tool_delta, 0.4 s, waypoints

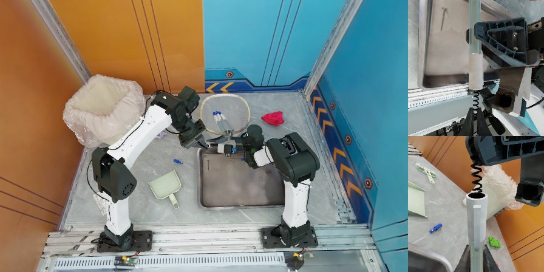R 4 763 464, -100 1 6, 4 -69 72, 14. L -13 690 405, 54 83 -16, 80 -44 41, 5. Camera 912, -2 84 55, 100 2 0

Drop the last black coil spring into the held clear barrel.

R500500500500500500486 L505499502500500499495
